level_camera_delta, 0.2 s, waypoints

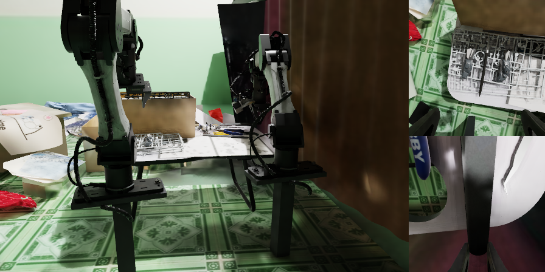R 229 278 1271, 1 100 8, -10 -7 99, 21. L -237 148 923, -13 89 43, 96 0 28, 93. Camera 315, 0 26 97, 100 1 0

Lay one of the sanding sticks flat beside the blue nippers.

R499508490494498501486 L500500500500500500501
